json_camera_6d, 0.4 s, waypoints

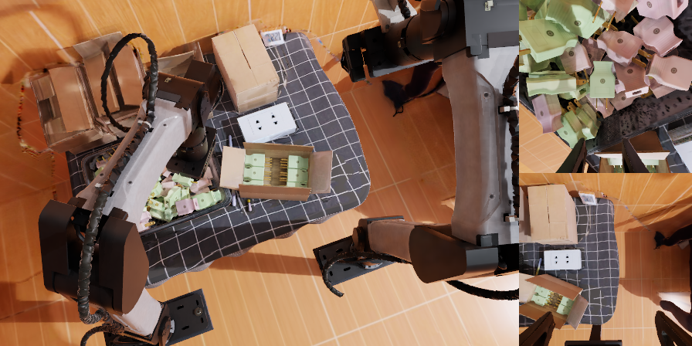R 181 -188 587, -15 -15 98, 95 -30 10, 93. L -126 -11 742, -6 39 92, 26 -88 40, 34. Camera 808, 0 -31 -95
{"right": {"position": [0.181, -0.188, 0.587], "rotation": [-0.280, -0.941, -0.191, 0.948, -0.303, 0.100], "gripper": 0.093}, "left": {"position": [-0.126, -0.011, 0.742], "rotation": [-0.964, -0.260, 0.049, 0.258, -0.882, 0.395], "gripper": 0.034}}

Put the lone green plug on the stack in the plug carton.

{"right": {"position": [0.181, -0.188, 0.587], "rotation": [-0.281, -0.941, -0.191, 0.948, -0.303, 0.100], "gripper": 0.093}, "left": {"position": [-0.131, 0.013, 0.789], "rotation": [-0.966, -0.254, 0.047, 0.251, -0.879, 0.405], "gripper": 0.033}}
